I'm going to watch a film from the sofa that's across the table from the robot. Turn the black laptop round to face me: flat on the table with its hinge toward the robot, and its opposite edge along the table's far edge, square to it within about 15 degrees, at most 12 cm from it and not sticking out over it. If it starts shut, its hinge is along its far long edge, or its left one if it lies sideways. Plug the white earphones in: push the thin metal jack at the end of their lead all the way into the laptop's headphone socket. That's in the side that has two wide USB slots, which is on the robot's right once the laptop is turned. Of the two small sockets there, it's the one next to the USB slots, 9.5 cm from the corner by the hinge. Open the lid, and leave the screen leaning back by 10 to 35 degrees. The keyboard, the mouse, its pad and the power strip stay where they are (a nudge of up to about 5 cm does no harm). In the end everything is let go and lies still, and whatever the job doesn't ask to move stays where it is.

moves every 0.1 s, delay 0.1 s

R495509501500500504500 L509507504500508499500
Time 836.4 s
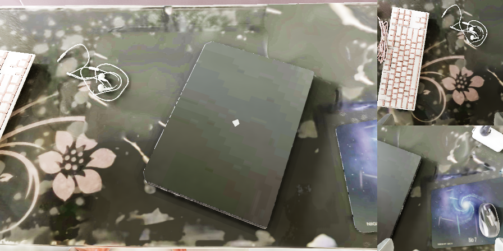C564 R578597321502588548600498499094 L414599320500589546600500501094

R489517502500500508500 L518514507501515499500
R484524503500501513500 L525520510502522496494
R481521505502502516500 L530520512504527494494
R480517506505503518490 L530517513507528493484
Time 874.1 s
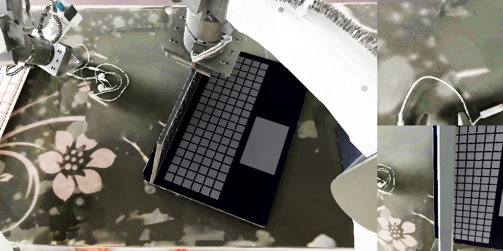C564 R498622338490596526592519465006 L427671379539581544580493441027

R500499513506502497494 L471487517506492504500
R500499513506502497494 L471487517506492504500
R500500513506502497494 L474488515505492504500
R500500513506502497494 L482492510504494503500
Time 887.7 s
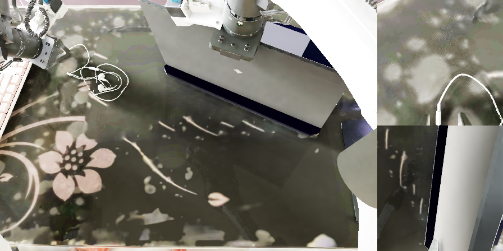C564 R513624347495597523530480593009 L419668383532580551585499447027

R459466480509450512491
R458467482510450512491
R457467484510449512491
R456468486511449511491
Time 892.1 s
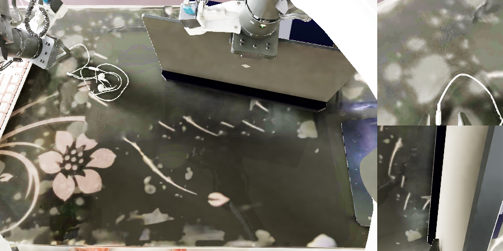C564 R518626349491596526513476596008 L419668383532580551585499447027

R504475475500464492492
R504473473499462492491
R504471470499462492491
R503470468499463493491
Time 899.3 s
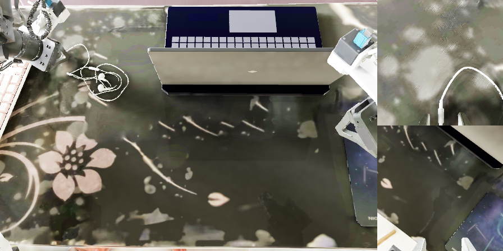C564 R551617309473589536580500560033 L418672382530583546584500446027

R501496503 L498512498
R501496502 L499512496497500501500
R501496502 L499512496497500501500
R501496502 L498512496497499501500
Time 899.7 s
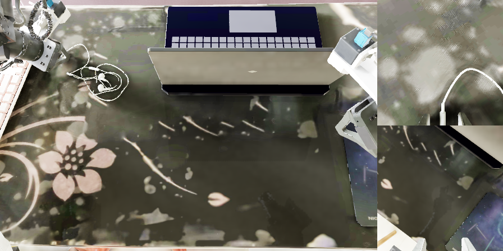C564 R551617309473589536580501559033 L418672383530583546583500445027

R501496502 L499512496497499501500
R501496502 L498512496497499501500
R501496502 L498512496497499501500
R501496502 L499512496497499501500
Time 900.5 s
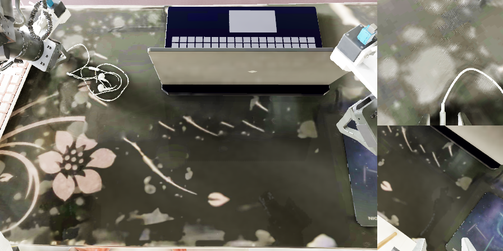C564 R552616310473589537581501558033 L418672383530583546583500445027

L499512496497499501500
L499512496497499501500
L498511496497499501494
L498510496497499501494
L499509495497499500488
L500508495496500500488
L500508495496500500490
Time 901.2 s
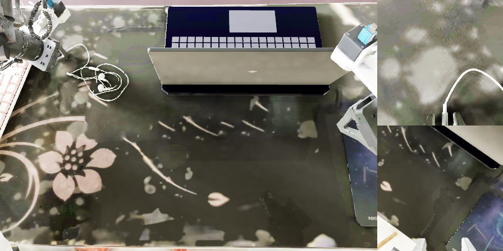C564 R552616310473589537581501558033 L417672383529583547584501445012

L500508494496500500493
L501508493496500499495
L501508492496500499500
L501508492496500499500
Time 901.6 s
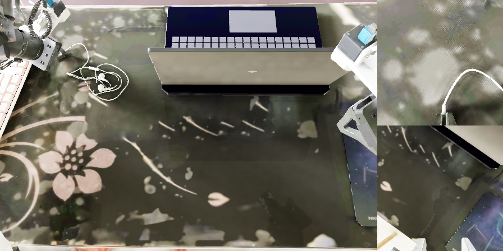C564 R552616310473589537582501558033 L417672384529583547584502445005

L501508492496500499500
L501508492496500499504
L501508492496500499500
L501508492496500499500
L501507493496500499500
L501507493496500499500
L501506494497500499500
L501506494497500499500
L501506494497500499500
L501506494497500499500
L501506494497500499500
L501506494497500499500
L501506494497500499500
L501506494497500500500
L501506495497500500500
L501506495497500500500
L501495492497500500500
L501483489497500499500
L503475482497500499500
L505468475497500499500
L509467465
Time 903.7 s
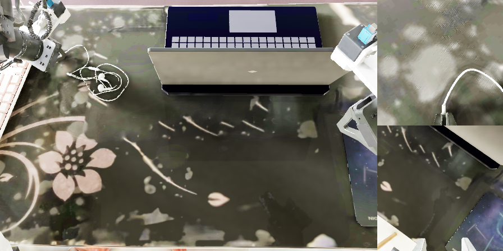C564 R552616310473589537582501558033 L418672380530585543583498445005

L512466462
L511466470506501501500
L512465476510501502500
L512465480512501502500
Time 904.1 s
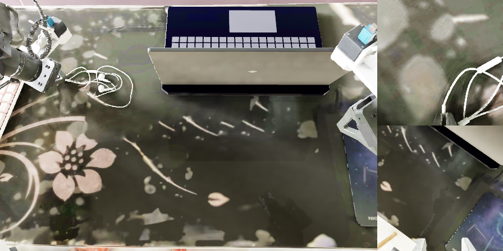C564 R552616310473589537582501558033 L421672363532588534583491445005

L513465480513501503500
L515464483515501503500
L515464485516501503500
L514463488517501503500
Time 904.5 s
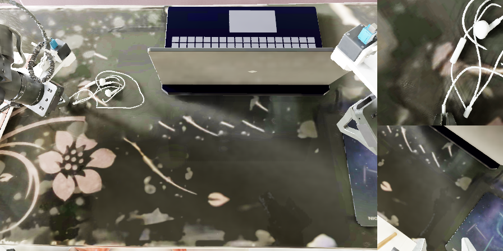C564 R552616310473589537582501558033 L426672347533589531582489444005

L515464490518500502500
L516464491518500502500
L517465493518499502500
L519466494518499502500
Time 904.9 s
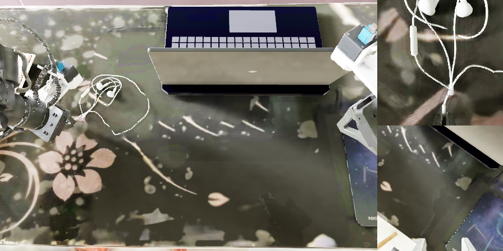C564 R552616310473589537582501558033 L432671334534589530580489441005

L521468494518499501500
L520469496517499501500
L523470496517500500500
L525470497517501500500
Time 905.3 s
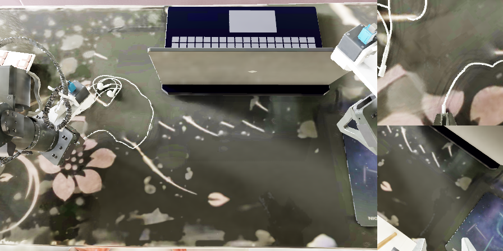C564 R552616310473589537581501558033 L439670323534589530579491439005

L526472497516502500500
L528472498516502499500
L531474498515502498500
L531475497514501498500
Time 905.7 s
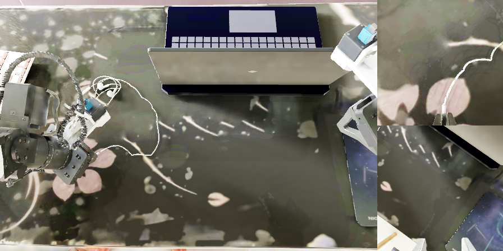C564 R552616310473589537581501558033 L448669314535589529574493433005

L534475498514501497500
L535475499514500497500
L536476498514500496500
L538476499514499495500
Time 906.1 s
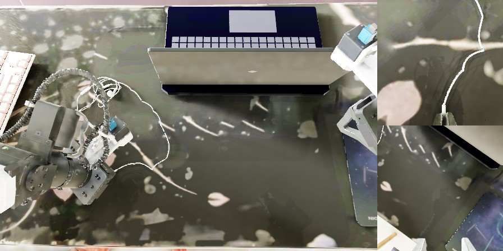C564 R552616310473589537581501558033 L458669305535590526568495427005

L540475500514499494500
L540474502514498493500
L544473506515498491500
L548473508514498490500
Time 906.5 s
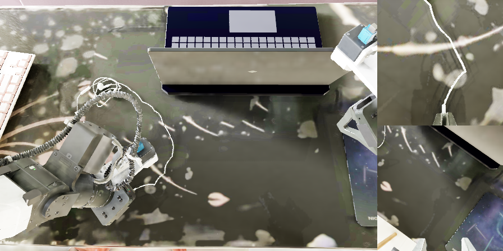C564 R552616310473589537581501558033 L468670297535591523562497422005

L546473511514498489500
L551474515513498489500
L558470520513498487500
L558466524514498485500
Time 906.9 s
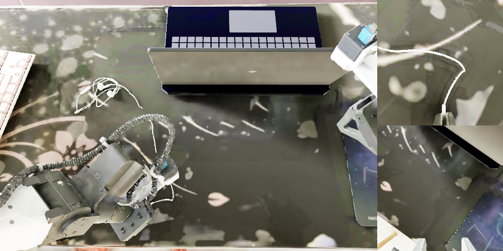C564 R552616310473589537581501558033 L476672292533592521558499418005

L561466526513497485500
L563466529513497485500
L562466528512498485500
L563467530511498484500
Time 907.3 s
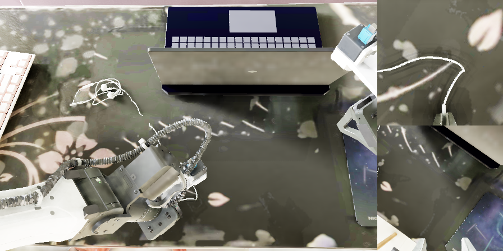C564 R552616310473589537581501558033 L488672294533592522555500417005

L563467532511499485500
L562467532510499485500
L563469532510500485500
L563469532510500485500
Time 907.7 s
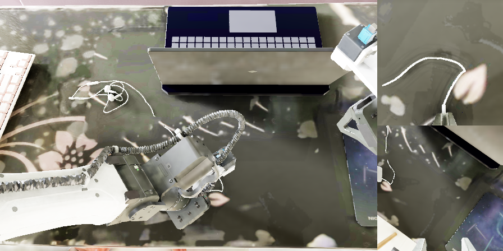C564 R552616310473589537581501558033 L500672299535591522554500416005

L559470530509501486500
L559472531509501487500
L558474531508500487500
L552473528508500488500
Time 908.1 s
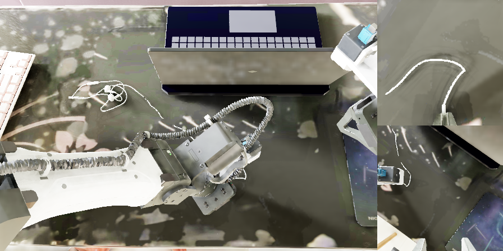C564 R552616310473589537581501558033 L512672306537590524553500415005

L549476529507500489500
L548478530507500490500
L542478527506500490500
L538480526506500492500
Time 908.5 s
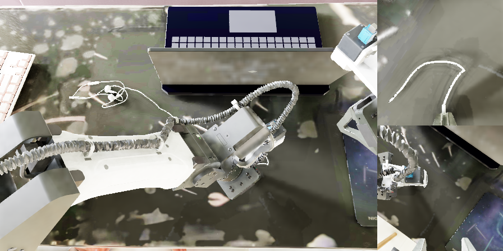C564 R552616310473589537581501558033 L523672313540588526553500415005

L534481523505501493500
L534482525505501493500
L527482521505500493500
L522485518504500493500
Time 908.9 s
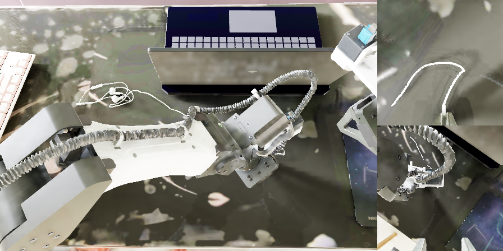C564 R552616310473589537581501558033 L530672318541587526553501415005

L520486517504500494500
L521487517504500494500
L518488516504500494500
L516490514503500494500
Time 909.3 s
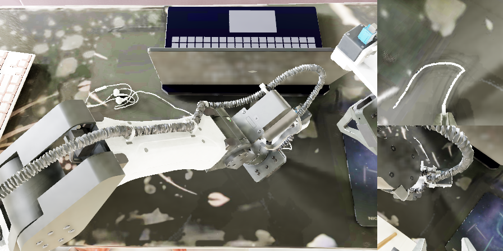C564 R552616310473589537581501558033 L533672320542587527553501415005

L515492513503500495500
L515493514503500495500
L514495513503500495500
L512495511502500496500
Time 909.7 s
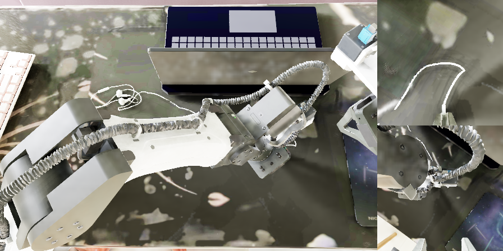C564 R552616310473589537581501558033 L535672322543586527552501415005

L510495509502499496500
L508495508502499496500
L507495507502500496500
L507495507502500496500
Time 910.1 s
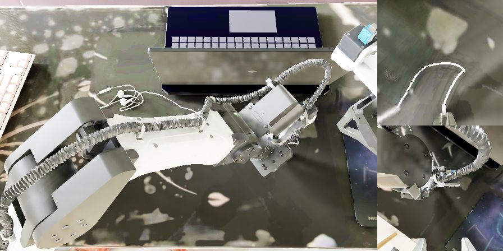C564 R552616310473589537581501558033 L536672322543586528552501415005

L507495507502499496500
L507495507502499496500
L507495507502499496500
L507495507502499496500
L507495507502499496500
L507495507502499496500
L507495507502499496500
L507495507502499496500
L507495507502499496520
L507495507502499496520
L506495508502499497513
L505495508503499497500
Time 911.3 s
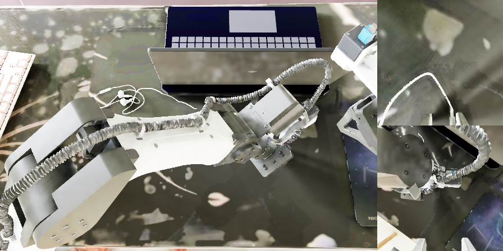C564 R552616310473589537581501558033 L537672322545586526552499414023

L505495508503499497500
L505495508503499497500
L504493508503499497508
L504491508503499497508
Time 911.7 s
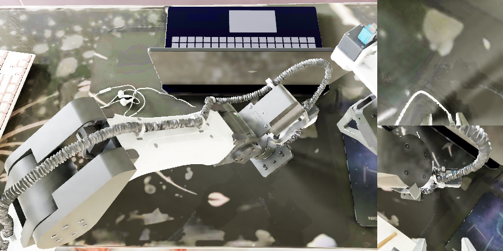C564 R552616310473589537581501558033 L537672322545585526552499414027

L501480506502499498500
L498468504502499498500
L494457501502499498500
L492446500503499497500
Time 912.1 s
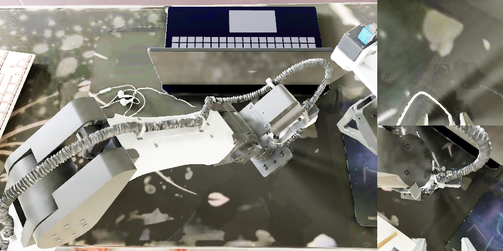C564 R552616310473589537581501558033 L536672322544586526552499414031

L482440496504499496500
L476435494505499493500
L477435494506499491500
L477437495507499490500
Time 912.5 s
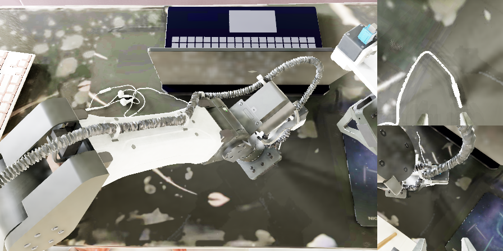C564 R552616310473589537581501558033 L526666317538589523553499415031

L476442494507500490500
L471446491507500491500
L480450494507501491500
L482449494507501490500
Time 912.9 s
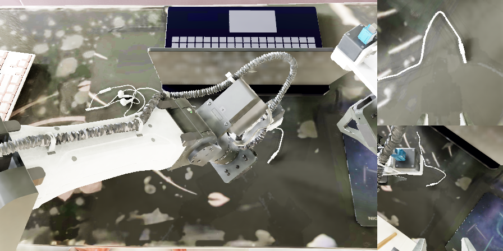C564 R552616310473589537581501558033 L515660314538589524554500416031

L480450493507501490500
L472451489506501490500
L480453492506501490500
L480454492507502490500
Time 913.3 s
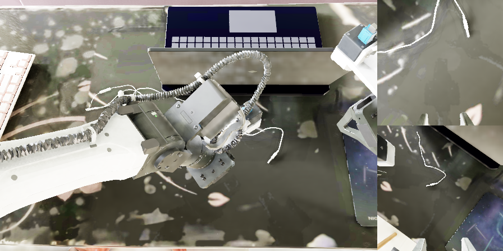C564 R552616310473589537581501558033 L505654310538589525555500416031

L478456490506502490500
L470457487506502491500
L479459491506502491500
L479459493506502491500
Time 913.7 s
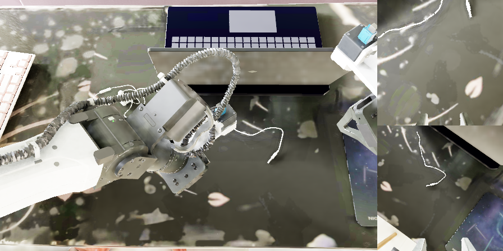C564 R552616310473589537581501558033 L495649307539588526555501416031

L475463493505502491500
L469465492505502492500
L465463494507496491500
L466463495508490491500
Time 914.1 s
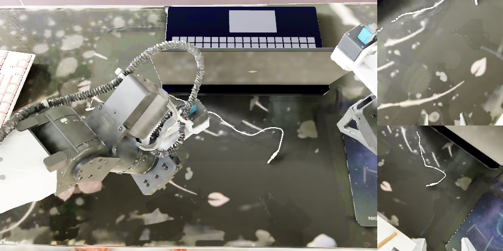C564 R552616310473589537581501558033 L484644305539588527557500418031

L470468497507488492500
L467470502508484492500
L463473508508480492500
L466475509508481493500
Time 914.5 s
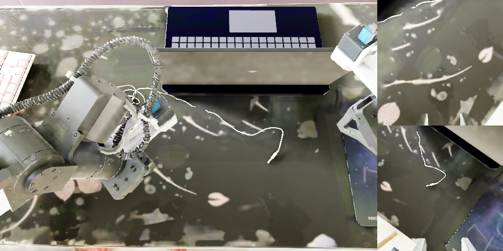C564 R552616310473589537581501558033 L473641304537587533566500425031

L465473511509480493500
L466474511509480493500
L467475511509481493500
L471475510510483493500
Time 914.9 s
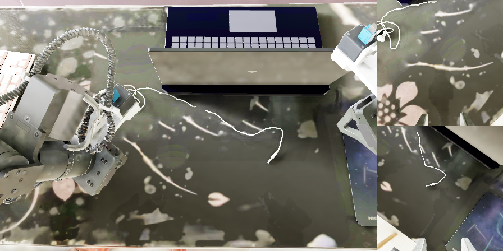C564 R552616310473589537581501558033 L461639306531586541579500439031

L478475509510486494500
L482476508510488494500
L485476507510490495500
L487476507510491495500
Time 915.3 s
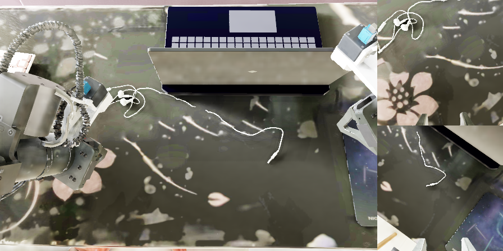C564 R552616310473589537581501558033 L455637308527586544586500448031

L489476507510492495500
L490476507511492494500
L491475508511492494500
L494475507511494494500
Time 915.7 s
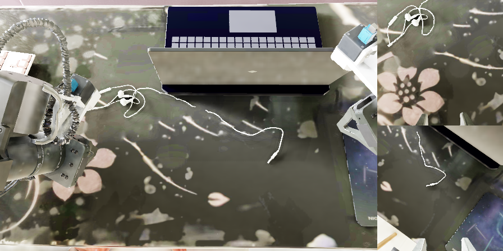C564 R552616310473589537581501558033 L451637308524585546588500453031

L497478506511495495500
L500481505511497495500
L501480505511497495500
L501480506511497495500
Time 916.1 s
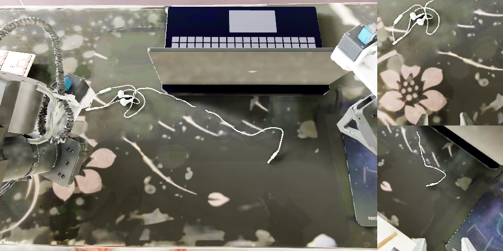C564 R552616310473589537581501558033 L450638308523586546589500455031

L502477507511497495500
L502477507511497495500
L502477507511497495500
L502477507512497495500
L502477507511498495500
L502477507511498495500
L502477507511498495500
L502477507512498495500
L502477507511498495500
L502477507511498495500
L502477507511498495500
L500500500500500500500
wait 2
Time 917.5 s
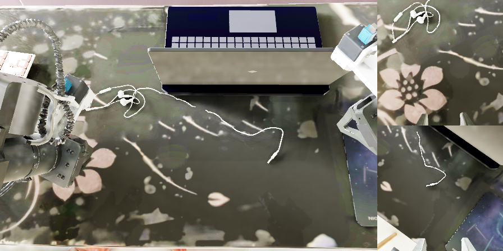C564 R552616310473589537581501558033 L450639308522587544590500455031

L500494501503500499500
L501491502505500498500
L501491502505500498500
R496512502504493500500 L501491502505500498500
R493524503507486500500 L501491502505500498500
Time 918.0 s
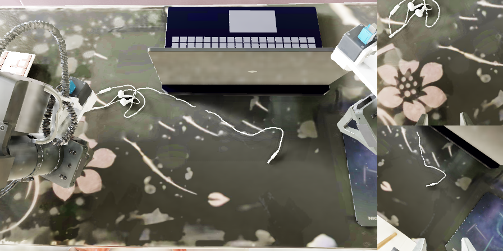C564 R552616310473589537581500559033 L450640307521588542590500455031

R489535505509480500500 L501491502505500498500
R487538509512478500500 L501492502504500498500
R486535513514476501500 L501495502503500499500
R486533515516475501500 L501498503
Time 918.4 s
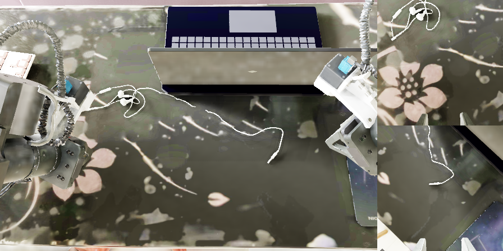C564 R549629308466587535569497573033 L450638307522587545590500455031

R485531516517475501500 L501498503
R484533515518474501500 L501498503
R484533514518474502500 L501498503
R484533515518474502500 L501498503
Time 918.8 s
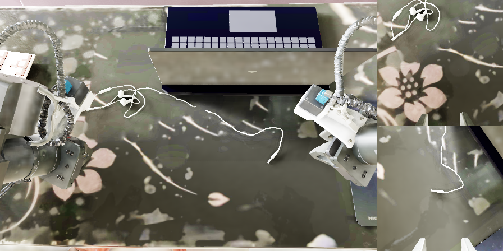C564 R546641310457583536550488586033 L450638307522587545590500455031

R483533516514474503500 L501498503
R481536517509474504500 L501498503
R481537517505475505500 L501498502
R482534514503477506500 L501498502
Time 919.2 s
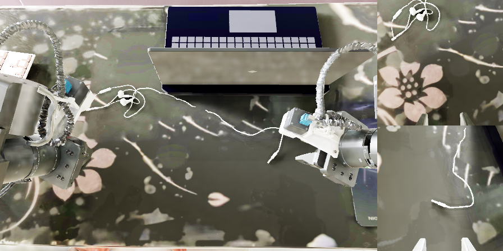C564 R542652314448580530529484594033 L450638307522587545590500455031

R484527510502481505500 L501498502
R486521507502484505500 L501498502
R487517507502486505500 L501498502
R488514507501487505500 L501499502
